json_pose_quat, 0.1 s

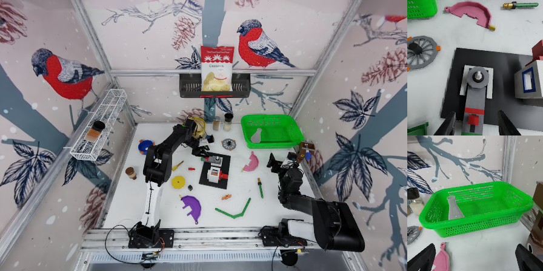R 348 -349 155, 98 -18 -11, -19 -98 -7, 93. L 421 41 98, -8 -70 -70, -99 10 2, 46. Camera -127 74 901, 65 -1 -76, -1 -100 1
{"right": {"position": [0.348, -0.349, 0.155], "rotation": [0.035, 0.739, -0.095, 0.666], "gripper": 0.093}, "left": {"position": [0.421, 0.041, 0.098], "rotation": [0.291, 0.621, -0.683, 0.252], "gripper": 0.046}}

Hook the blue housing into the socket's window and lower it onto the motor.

{"right": {"position": [0.330, -0.335, 0.150], "rotation": [0.003, 0.776, -0.033, 0.630]}, "left": {"position": [0.426, 0.071, 0.126], "rotation": [0.261, 0.673, -0.643, 0.254], "gripper": 0.041}}
